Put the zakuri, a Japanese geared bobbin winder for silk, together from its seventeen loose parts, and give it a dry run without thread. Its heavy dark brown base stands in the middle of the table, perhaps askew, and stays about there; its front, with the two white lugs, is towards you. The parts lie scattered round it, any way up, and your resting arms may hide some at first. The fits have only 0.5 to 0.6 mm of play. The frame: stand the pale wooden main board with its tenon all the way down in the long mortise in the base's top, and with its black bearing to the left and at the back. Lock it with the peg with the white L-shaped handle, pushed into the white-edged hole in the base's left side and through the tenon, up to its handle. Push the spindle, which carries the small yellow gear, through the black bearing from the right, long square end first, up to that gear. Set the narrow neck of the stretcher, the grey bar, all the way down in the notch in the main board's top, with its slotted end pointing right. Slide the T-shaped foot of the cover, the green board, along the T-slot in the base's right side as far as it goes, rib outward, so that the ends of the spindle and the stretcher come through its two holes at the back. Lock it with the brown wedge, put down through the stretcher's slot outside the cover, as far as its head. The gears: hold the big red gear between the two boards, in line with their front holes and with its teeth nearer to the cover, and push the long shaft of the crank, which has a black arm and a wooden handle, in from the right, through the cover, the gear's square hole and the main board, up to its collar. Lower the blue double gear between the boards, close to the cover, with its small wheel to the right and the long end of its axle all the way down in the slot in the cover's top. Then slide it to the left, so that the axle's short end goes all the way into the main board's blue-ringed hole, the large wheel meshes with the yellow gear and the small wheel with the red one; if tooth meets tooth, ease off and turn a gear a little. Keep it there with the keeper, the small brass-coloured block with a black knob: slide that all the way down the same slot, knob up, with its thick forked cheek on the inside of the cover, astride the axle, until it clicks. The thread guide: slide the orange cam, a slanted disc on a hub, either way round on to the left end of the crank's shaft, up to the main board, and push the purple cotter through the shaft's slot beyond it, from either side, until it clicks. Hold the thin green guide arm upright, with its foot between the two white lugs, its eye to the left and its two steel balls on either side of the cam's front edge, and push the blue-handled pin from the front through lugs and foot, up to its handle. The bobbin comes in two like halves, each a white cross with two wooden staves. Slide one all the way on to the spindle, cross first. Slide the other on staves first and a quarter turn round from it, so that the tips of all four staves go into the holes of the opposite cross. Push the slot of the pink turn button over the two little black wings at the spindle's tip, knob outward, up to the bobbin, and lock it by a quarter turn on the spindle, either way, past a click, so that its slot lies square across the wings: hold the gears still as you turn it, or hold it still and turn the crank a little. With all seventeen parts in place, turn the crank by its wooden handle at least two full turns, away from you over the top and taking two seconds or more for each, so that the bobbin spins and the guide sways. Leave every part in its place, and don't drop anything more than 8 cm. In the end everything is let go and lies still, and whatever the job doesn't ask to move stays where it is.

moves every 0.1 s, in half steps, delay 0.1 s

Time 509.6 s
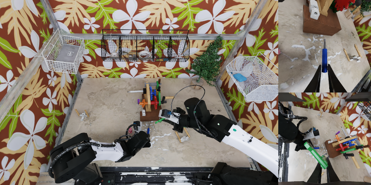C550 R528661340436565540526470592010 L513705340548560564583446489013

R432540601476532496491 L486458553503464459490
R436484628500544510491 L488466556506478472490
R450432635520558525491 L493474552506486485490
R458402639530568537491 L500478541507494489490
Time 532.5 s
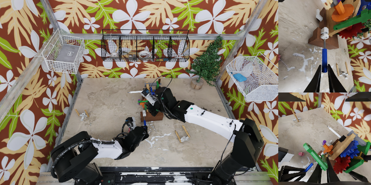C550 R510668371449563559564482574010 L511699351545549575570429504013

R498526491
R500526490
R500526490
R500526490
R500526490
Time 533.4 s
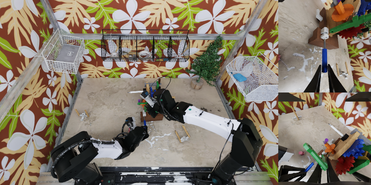C550 R510671370450564558564482575010 L511699351545549575570429504013

hold
hold
R499500498
R497502497
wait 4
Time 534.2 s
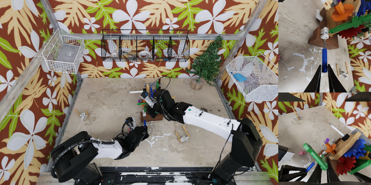C550 R509671369450564558563482575010 L511699351545549575570429504013

hold
R503504500
R502508499
R502510499502500499491
R502508499
R500506497
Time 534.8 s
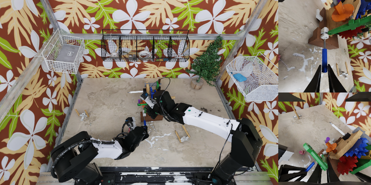C550 R510673369450565557563482575010 L511699351545549575570429504013

R503506495
R505508493
R505504491
R505506496497502497491
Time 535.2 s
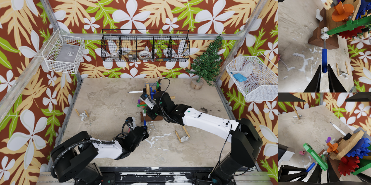C550 R509673368449564558563482575010 L511699351545549575570429504013

R504506502493502498491
R503506507490500498491
R503508510489500496491
R502510512486500496491
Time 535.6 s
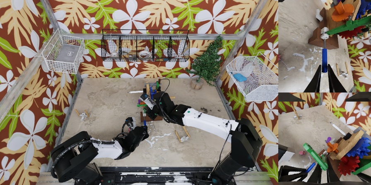C550 R509673368450564558564482575010 L511699351545549575570429504013

R498512510485500497491
R497514513485500497491
R497516513486498498491
R498516514483498498491
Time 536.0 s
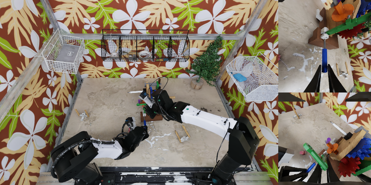C550 R508673369451567555564485575010 L511699351545549575570429504013

R497516515480498498491
R498516517480498498491
R498516517480498498491
R500514516482498497491
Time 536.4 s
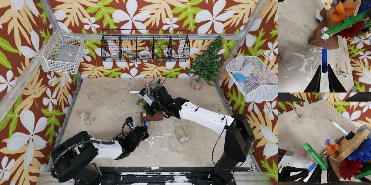C550 R508674371451571550564490576010 L511699351545549575570429504013

R501512517479498496491
R500500500500500500491
R500500500500500500490
hold
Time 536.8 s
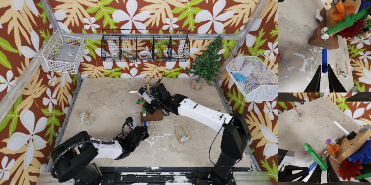C550 R508673371451574547563492577010 L511699351545549575570429504013

R503500507
R503500507
R505490506
R507482505
R508470507507504499490
R509460508513504500490
R514454502523504500490
R518450493532504498490
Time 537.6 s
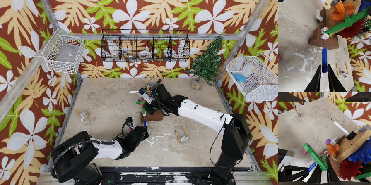C550 R508673371452573548563491577010 L511699351545549575570429504013

R519454492530502499490
R513456494526500500490
R508468501517500502490
R507482502513500500490
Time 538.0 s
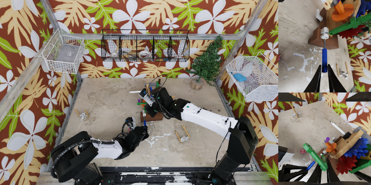C550 R509672370453569555564484575010 L511699351545549575570429504013

R506480501510500500490
R506476501508498501491
R506474501508498501491
R506476501508498501491
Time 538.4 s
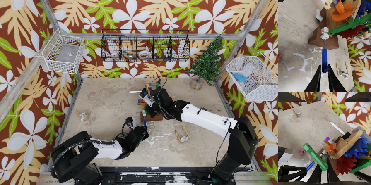C550 R509672370454569556564482575010 L511699351545549575570429504013

R506476501508498501491
R506476501507498502491
R506476501506498501491
R504478502
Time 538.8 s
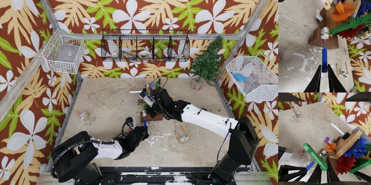C550 R510671370453568557564481575010 L511699351545549575570429504013

R504488502
R503496503
hold
hold
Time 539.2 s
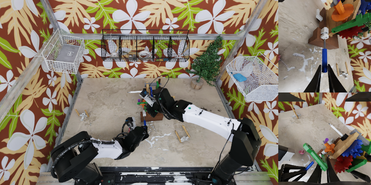C550 R510670369452567558563480575010 L511699351545549575570429504013

R500502500
R499504498500500503491
R499508498
R502512499
R502512499
R500508497
R499504498
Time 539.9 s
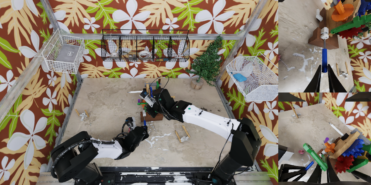C550 R510671369452567558563480575010 L511699351545549575570429504013

R497504497
R499504498
R499506498
R499504498
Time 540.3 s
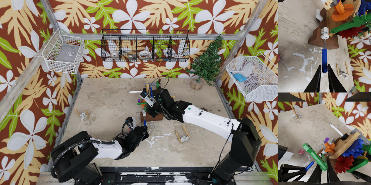C550 R510671369452566558563480575010 L511699351545549575570429504013

hold
hold
hold
hold
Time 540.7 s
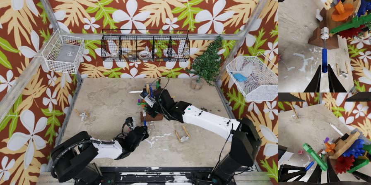C550 R510671369452566558563480575010 L511699351545549575570429504013

hold
R500502497
R499504496
R499504496
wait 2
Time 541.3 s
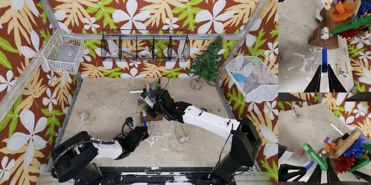C550 R510672369452566558563480575010 L511699351545549575570429504013

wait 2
R498502501
R497506500
R496510498
R496512498500502500491
R496512495
